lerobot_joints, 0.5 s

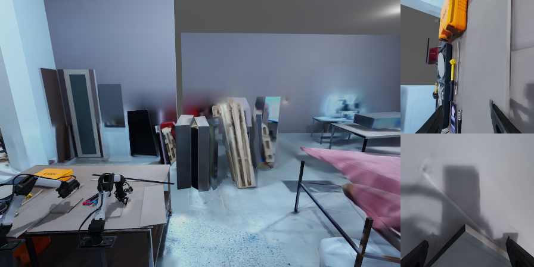R joints 2 136 108 -60 6 44, 465 -308 17, 5 -10 -99, -67 -74 4, 91. L joints -29 125 90 -38 -66 2, 468 227 132, 56 74 -38, 3 -48 -88, 55. Camera -1054 -956 1041, 97 -4 -24, -4 -100 0
{"right_j1.pos": 2.0, "right_j2.pos": 135.8, "right_j3.pos": 107.6, "right_j4.pos": -59.6, "right_j5.pos": 6.1, "right_j6.pos": 44.0, "right_grip.pos": 100, "left_j1.pos": -29.2, "left_j2.pos": 124.5, "left_j3.pos": 89.9, "left_j4.pos": -37.6, "left_j5.pos": -65.8, "left_j6.pos": 1.6, "left_grip.pos": 60}

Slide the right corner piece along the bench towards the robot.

{"right_j1.pos": 0.5, "right_j2.pos": 136.5, "right_j3.pos": 109.9, "right_j4.pos": -62.7, "right_j5.pos": 1.8, "right_j6.pos": 40.9, "right_grip.pos": 99, "left_j1.pos": -24.2, "left_j2.pos": 130.4, "left_j3.pos": 107.3, "left_j4.pos": -46.0, "left_j5.pos": -41.6, "left_j6.pos": -4.0, "left_grip.pos": 65}
